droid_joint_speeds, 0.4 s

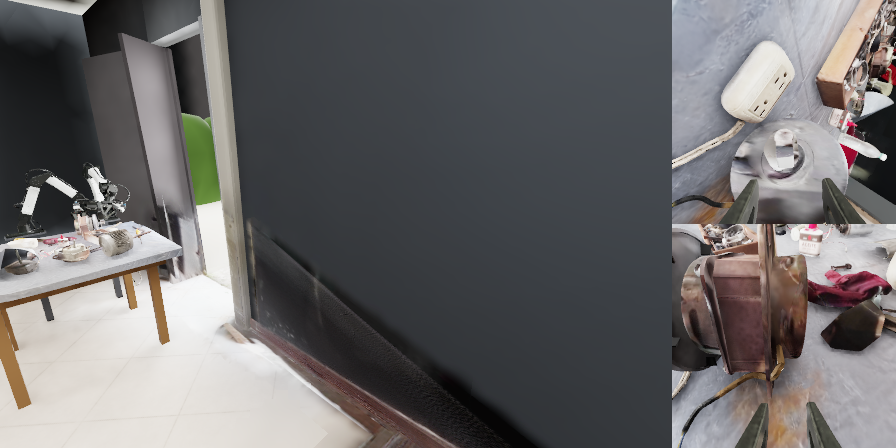R joints 78 114 66 -50 63 100, 213 47 72, 86 -25 -46, -29 -96 -2, 27. L joints 6 72 38 -15 31 -66, 324 176 118, 61 -46 -65, 59 -28 75, 45. Camera 3022 -439 709, -62 73 -28, 76 65 0

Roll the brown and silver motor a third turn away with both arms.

[0.00, 0.02, 0.02, -0.03, 0.01, 0.04, 0.72, -0.01, -0.02, -0.02, 0.02, -0.02, -0.02, 0.53]
